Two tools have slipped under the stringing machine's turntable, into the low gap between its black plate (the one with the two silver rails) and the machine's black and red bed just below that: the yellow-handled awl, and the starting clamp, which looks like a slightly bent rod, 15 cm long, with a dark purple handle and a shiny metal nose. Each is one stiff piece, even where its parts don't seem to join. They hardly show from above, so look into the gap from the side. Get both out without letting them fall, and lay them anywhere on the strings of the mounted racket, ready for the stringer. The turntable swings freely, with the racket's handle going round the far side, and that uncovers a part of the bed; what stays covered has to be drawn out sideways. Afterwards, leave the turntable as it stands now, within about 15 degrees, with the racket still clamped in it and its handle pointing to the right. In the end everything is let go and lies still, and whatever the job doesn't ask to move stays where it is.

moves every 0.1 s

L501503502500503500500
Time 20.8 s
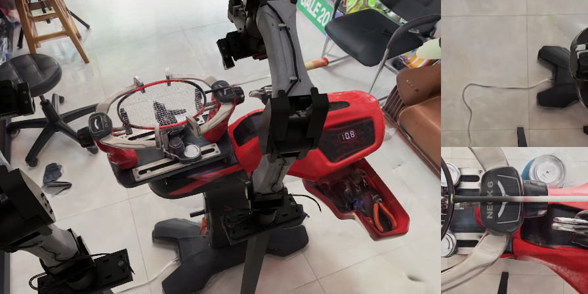C551 R513636429484589543593499537092 L386636382485588545594499533092

L503506504500506500500
L506514509500514500500
L509519515501521500500
L512524522503530500500
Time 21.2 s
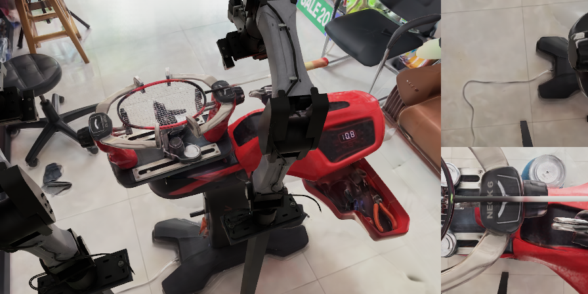C551 R513636429484589543593499537092 L386640382488589543597500526092

L515526528504536500500
L516528531505540500500
L517529532506542500500
L519528531506543499500
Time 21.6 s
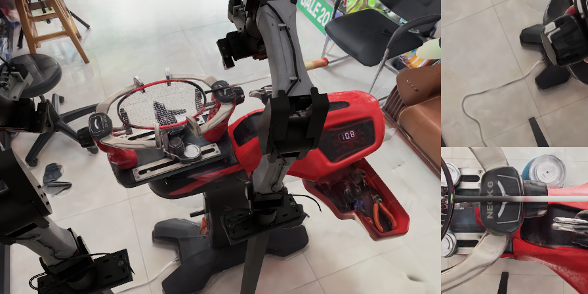C551 R513636429484589543593499537092 L390652389506590543599498490092

L520528531507543499500
L522528531507544499495
L524529529506544498495
L524529528506544498500
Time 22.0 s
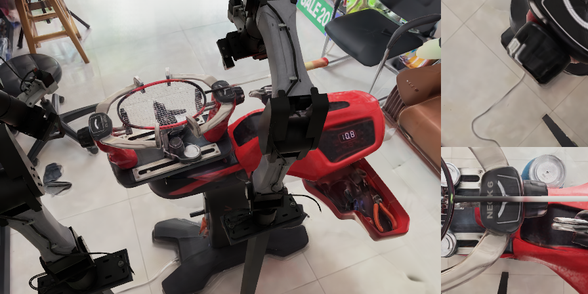C551 R513636429484589543593499537092 L394663397523590538588498453088

L524530527506543497500
L523528526506542497500
L523525525507541497500
L523522523508537497500
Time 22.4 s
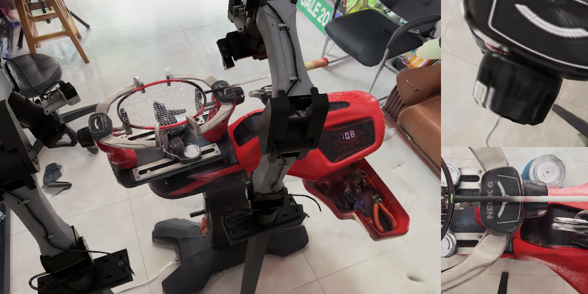C551 R513636429484589543593499537092 L398676404536590525564496423088

L524522519507533497500
L524522515506526496489
L523521513505521496489
L520517510505515495485
